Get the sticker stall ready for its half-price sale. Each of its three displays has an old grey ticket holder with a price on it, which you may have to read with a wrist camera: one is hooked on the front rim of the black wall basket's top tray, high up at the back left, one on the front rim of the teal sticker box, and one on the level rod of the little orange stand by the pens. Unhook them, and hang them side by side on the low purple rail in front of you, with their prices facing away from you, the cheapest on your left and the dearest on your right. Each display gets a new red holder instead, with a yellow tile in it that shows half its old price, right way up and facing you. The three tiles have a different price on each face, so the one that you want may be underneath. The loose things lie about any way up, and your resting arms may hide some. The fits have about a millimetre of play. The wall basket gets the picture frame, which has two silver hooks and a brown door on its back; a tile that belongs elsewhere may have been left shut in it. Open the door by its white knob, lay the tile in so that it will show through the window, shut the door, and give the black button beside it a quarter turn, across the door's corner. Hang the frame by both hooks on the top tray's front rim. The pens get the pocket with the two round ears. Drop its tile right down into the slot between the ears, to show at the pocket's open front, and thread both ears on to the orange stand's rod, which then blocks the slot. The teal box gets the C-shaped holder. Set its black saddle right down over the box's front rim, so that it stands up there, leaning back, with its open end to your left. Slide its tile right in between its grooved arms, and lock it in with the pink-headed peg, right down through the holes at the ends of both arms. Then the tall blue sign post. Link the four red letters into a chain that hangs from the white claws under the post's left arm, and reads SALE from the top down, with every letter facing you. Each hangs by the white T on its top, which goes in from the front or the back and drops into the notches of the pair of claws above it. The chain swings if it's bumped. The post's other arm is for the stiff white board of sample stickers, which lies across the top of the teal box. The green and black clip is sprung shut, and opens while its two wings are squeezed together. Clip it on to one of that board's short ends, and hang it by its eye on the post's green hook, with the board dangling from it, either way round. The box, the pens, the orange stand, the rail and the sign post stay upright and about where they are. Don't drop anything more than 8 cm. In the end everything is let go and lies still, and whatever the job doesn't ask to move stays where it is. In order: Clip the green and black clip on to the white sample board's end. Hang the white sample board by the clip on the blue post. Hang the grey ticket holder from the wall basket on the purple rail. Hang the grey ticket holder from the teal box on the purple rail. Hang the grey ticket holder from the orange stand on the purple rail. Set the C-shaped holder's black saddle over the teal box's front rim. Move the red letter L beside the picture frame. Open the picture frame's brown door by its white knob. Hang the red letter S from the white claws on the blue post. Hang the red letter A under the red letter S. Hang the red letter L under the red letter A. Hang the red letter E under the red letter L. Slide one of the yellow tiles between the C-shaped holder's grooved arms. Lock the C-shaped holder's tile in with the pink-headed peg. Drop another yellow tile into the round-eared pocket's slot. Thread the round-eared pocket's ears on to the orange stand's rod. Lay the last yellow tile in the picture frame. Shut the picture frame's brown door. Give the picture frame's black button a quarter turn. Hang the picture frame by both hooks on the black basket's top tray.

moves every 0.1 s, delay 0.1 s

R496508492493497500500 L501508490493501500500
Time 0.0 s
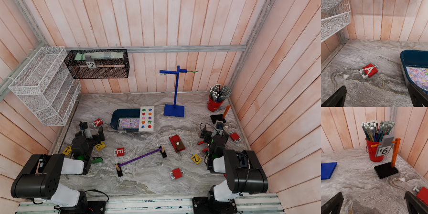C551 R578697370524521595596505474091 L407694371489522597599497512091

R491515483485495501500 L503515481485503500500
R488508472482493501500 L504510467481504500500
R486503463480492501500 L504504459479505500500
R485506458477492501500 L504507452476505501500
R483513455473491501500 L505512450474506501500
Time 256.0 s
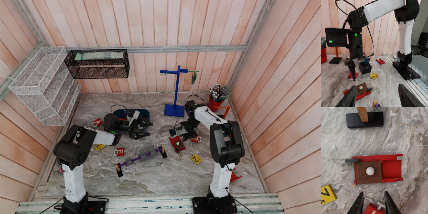C551 R534710361469595490468499595030 L492671353598495482482483403062

R493495491498496503500
R495496491498497501500
R496496492498498501500
R496496492
R496496492
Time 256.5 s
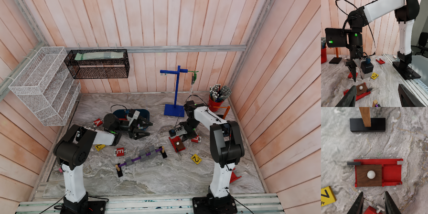C551 R533709360467594489465499594030 L492671353598495482482483403062

R497496493
R498496495
R499497497
R500497499
hold
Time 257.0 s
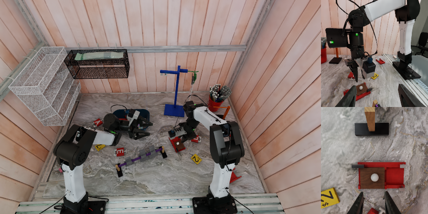C551 R532708358467593487464500593030 L492671353598495482482483403062

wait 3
R498506500
R496510499
R495516499
R494518500
R494518502
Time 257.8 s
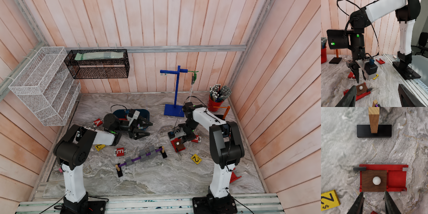C551 R531710357467593486463501593030 L492671353598495482482483403062

R495517503
R496515504
R497515503
R497517503
R496519501
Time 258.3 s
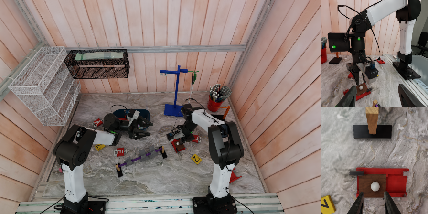C551 R529712357467593488462499593030 L492671353598495482482483403062

R496520500
R497518500
R499515501
R499513502
R500512501
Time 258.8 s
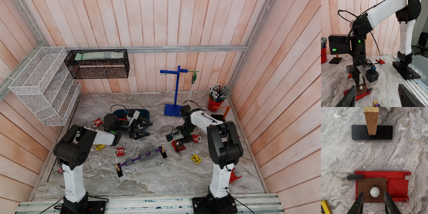C551 R528714357466593488462498593030 L492671353598495482482483403062

R500512501
R500512501
R500511500
R500507500
R500502500
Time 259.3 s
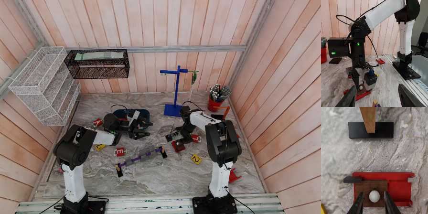C551 R528717357467593487463500593030 L492671353598495482482483403062

hold
hold
R500500500500499500481
R500500500500499500481
R500500500500499500490
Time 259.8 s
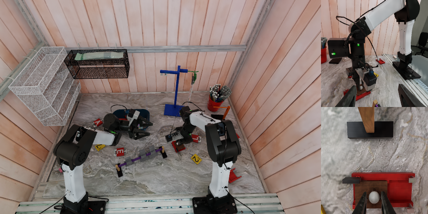C551 R528718357467593487464500593017 L492671353598495482482483403062

hold
hold
hold
R500500500500499500507
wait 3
R502499501
R503498501500501500500
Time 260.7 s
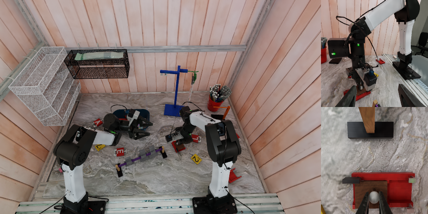C551 R528718357467593487463500593014 L492671353598495482482483403062

R505495502
R507492503
R509490503
R511489504
R512489505
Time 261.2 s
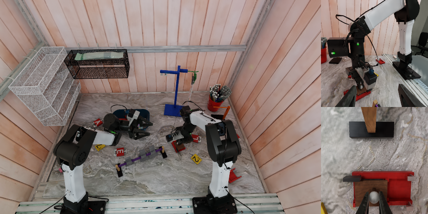C551 R529717357467593486462500593014 L492671353598495482482483403062

R513489505
R513490505
R514492505
R515493505
R515495506
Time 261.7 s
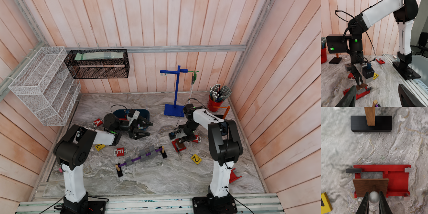C551 R533714359466593486463500593014 L492671353598495482482483403062

R515496506
R515498506
R515500506
R515501506
R512501505
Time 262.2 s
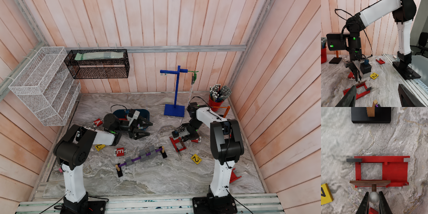C551 R537713360465593486463500593014 L492671353598495482482483403062

R511502504
R511503504
R510503504
R510505504
R510506504
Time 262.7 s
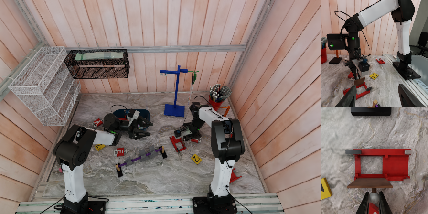C551 R540714362465593487463500593014 L492671353598495482482483403062

R509506504
R507505503
R506503503
R505501502
R505500502
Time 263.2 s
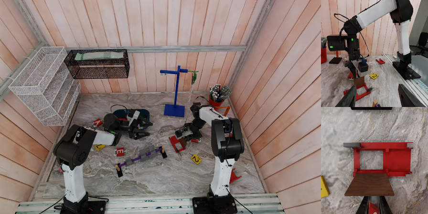C551 R541716362465593486463500593014 L492671353598495482482483403062

R505500502
R505500502
R505500502
R504500502
R503500501
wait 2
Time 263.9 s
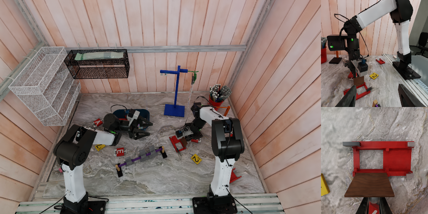C551 R542716362466593487463500593014 L492671353598495482482483403062

hold
hold
R500499500500500500514
R500499500500500500514
R500499500500500500509
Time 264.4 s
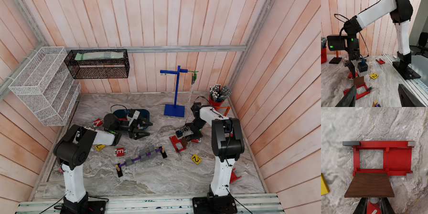C551 R542716363467593487463500593023 L492671353598495482482483403062

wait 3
R500496500
R501493501
R505484502
R507475503
R509469503
R509467500
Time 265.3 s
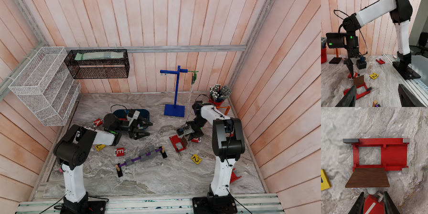C551 R544713364466593487464500593027 L492671353598495482482483403062

R506474497
R503482495
R501488494
R500490496
R500490498
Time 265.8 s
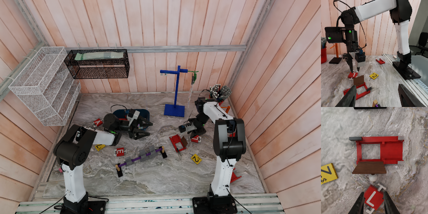C551 R545708364466593486464501593027 L492671353598495482482483403062

R500490499
R500491500
R500494500
R500497500
hold
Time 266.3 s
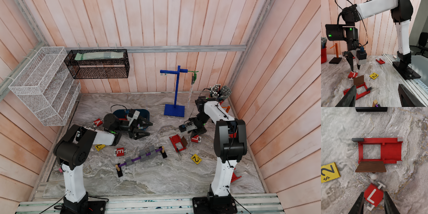C551 R546705364467593487463500593027 L492671353598495482482483403062

hold
hold
hold
R505502503499507498534
R510503506499515496534
R523504507498522495517
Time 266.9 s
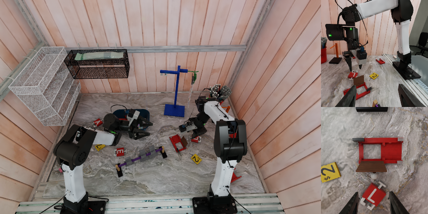C551 R546705364467594487466501594061 L492671353598495482482483403062

R534505507498527494500
R541506505498529494500
R542507503498530493500
R541508503498529493500
R540508504498529493500
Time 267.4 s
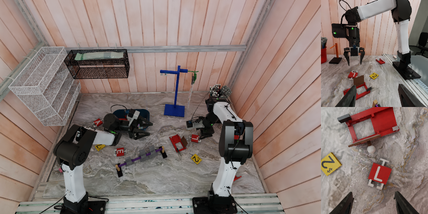C551 R562706366471596495500505600061 L492671353598495482482483403062

R541508504498528493500
R541508503498528493500
R541508502498528494500
R541508502497528494500
R541509502497528494500
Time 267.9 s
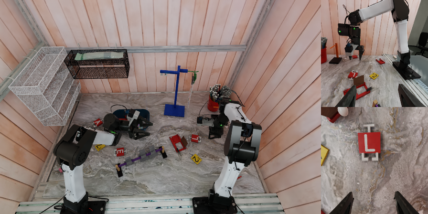C551 R577707366478598500531507595061 L492671353598495482482483403062

R541509504497528493500
R541510506498527493500
R542511507498526493500
R542514506497526494500
R542515505497525495500
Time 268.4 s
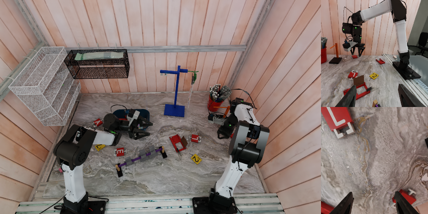C551 R593706365487599504560505579061 L492671353598495482482483403062

R541515506497524495500
R541514505497524495500
R528513505498517496500
R525513504498516497500
R523513504498515497500
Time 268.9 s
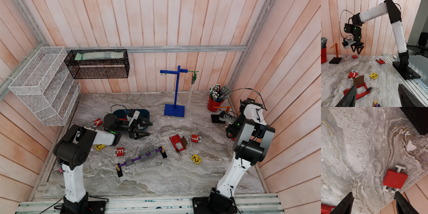C551 R607708366494600504580502560061 L492671353598495482482483403062

R525513505498515497500
R519514503497512498500
R517514502497510498500
R514513502497509499500
R513513502498509499500
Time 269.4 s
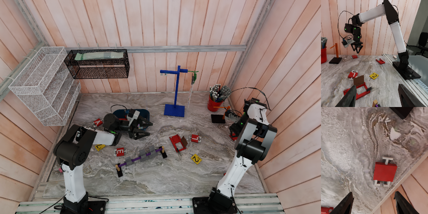C551 R614708367498600504587500550061 L492671353598495482482483403062

R514513501498508499500
R513513501498508499500
R512513502498507499500
R512513502498507500500
R509513501498506500500
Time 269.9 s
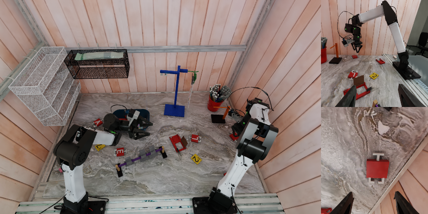C551 R618708367500600504590498543061 L492671353598495482482483403062

R507513501498505500500
R504513501498503500500
R503513502498502501500
R503513502498502501500
R502513502
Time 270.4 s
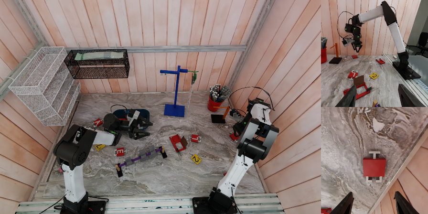C551 R619709367501600503591498540061 L492671353598495482482483403062

R502512501
R502507501
R502502502
R502500502
hold
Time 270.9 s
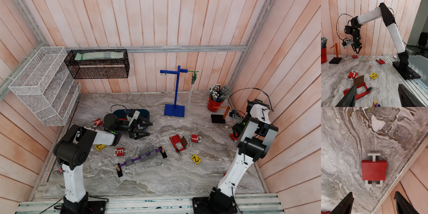C551 R620712367499600501592500539061 L492671353598495482482483403062

hold
hold
hold
R499505500
R498510500
R497517500
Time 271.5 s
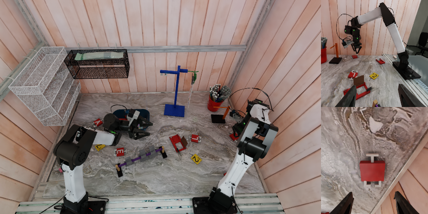C551 R620712368500600503592499539061 L492671353598495482482483403062

R496522498
R496523498
R497520499
R497514500
R497512500
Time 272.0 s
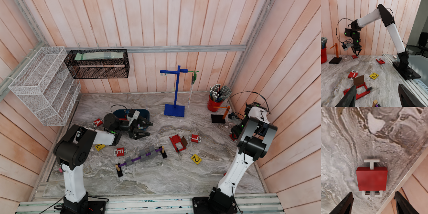C551 R620718368500600502592499538061 L492671353598495482482483403062

R497512499
R496514498
R496515497
R496513497
R496510497
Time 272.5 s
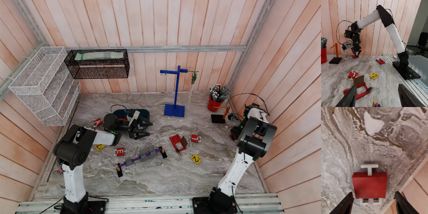C551 R620721368501600503592498538061 L492671353598495482482483403062

R496507498
R495506497
R495506497
R495506496
R496504497
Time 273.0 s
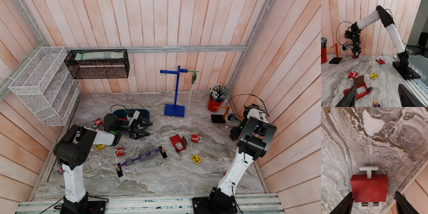C551 R620722368501600503592498538061 L492671353598495482482483403062

R498503498
hold
hold
hold
hold
R499500499500500500478
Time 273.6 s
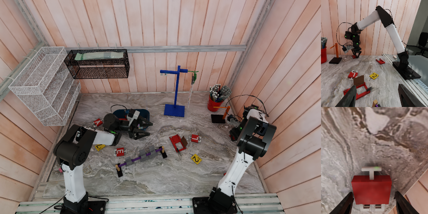C551 R620723367500600502592499538061 L492671353598495482482483403062

R499500500500500500479
R500499500500500500489
R500499500500500500495
R500499500500500500495
R500499500500500500495
R500499500500500500505
hold
R500481500
R500464500
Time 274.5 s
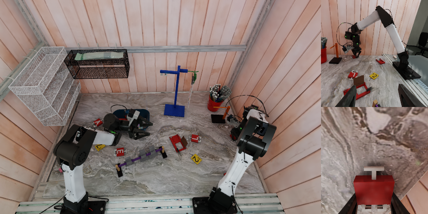C551 R620723367500600502592500538045 L492671353598495482482483403062

R500465500
R501471502
R500480500
R500482501
R502482503503500498500
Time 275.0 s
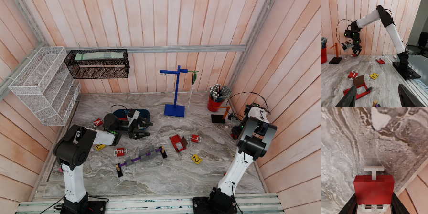C551 R619719366498600499592503538045 L492671353598495482482483403062

R502482504504500498500
R503483505504500498500
R502486504503500498500
R501493503
hold
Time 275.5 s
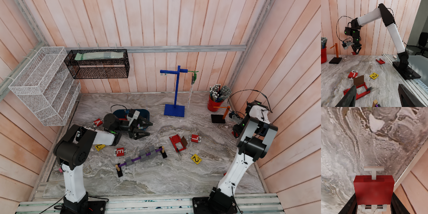C551 R620714367500600502592499538045 L492671353598495482482483403062

R499503499
R499503499
R500503499
R500503499
R500503500
R500503500
R500503499
R500503499
R500503500
R500503500
R500503500
R500503500
R500503500
R499503500
R499503500
R484499498501496508500 L501499502493499501510
R469496496502493515500 L501498504486497502510
R470496496502493514500 L501498503487497502505
R462491493503493516500 L502497502486497502500
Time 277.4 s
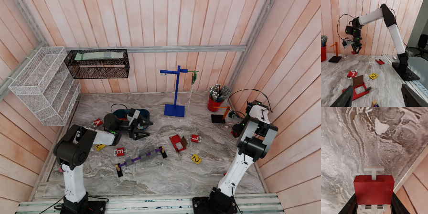C551 R617714367495600502592504540045 L492671354599494484483478404071

R457483493505494517500 L502495501486497502500
R450476492506494518500 L502493500485497502500
R462473496507495514500 L501491499489497501500
R461471497508495514500 L501490497489497501500
R458472496508495516500 L501489497488498501500
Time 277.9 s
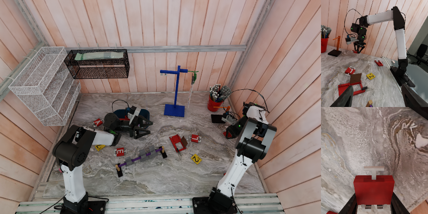C551 R604712365477597504587518545045 L492671356599495489488462408071

R451472492508494519500 L502489496485498501500
R461475494507495515500 L502490497489498501500
R460474494508495515500 L502491496488498501500
R457473494508496516500 L502491497487498502500
R452472492508495518500 L501490497486497502500
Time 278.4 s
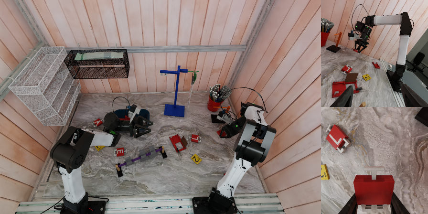C551 R592707363462592507581529550045 L493670357600495493491448415071

R449469493508495519500 L501488495489498501500
R448468492509495520500 L501487492492499501500
R449468491509496520500 L502487492494499500500
R448468491509496521500 L501490492496500500500
R449467492509495521500 L501492494
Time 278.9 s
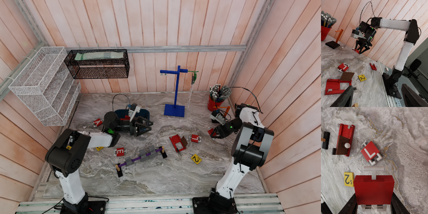C551 R574700360443582511571542557045 L493667356600496496494438422071

R450468492509495521500 L500494495
R450468491509496522500 L500494495
R449467490509496522500 L500494494
R451466491509496522500 L500494494
R451466492509497522500 L500494495
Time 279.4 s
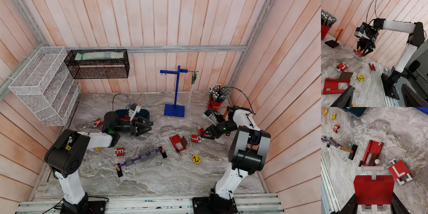C551 R556693357426567510556552564045 L493667355600496496494437423071

R451467493509498522500 L500495497
R455469493508499520500 L500498498
R455469495508499520500
R456468497508499521500
R459470497507499520500
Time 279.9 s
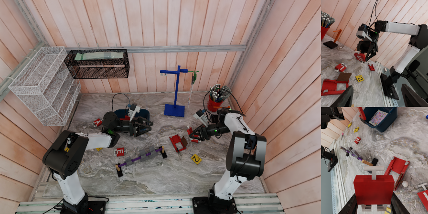C551 R541687353415552510544558568045 L493666355600495496494437422071

R458470499507500521500
R457468500507500521500
R459468501507500521500
R459464504509499521500
R461462505510499521500
